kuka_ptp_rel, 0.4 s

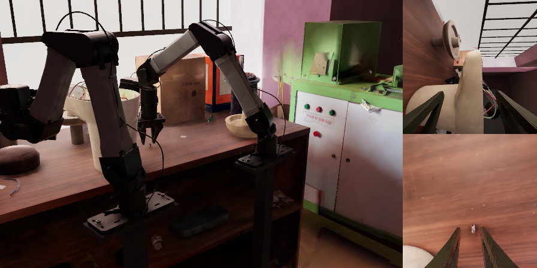R joints 26 122 87 -50 3 43, 379 -80 23, 10 -2 -99, -30 -95 -1, 36. L joints 26 101 37 60 79 -86, 375 247 197, 60 -80 -1, 0 -2 100, 91. Camera -697 708 488, 68 -66 -32, -70 -72 0

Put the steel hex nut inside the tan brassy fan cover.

R: PTP_REL {A1 0.00, A2 0.82, A3 -0.77, A4 1.54, A5 -0.01, A6 -0.01}
R: GRIP(35.2)
L: GRIP(92.2)
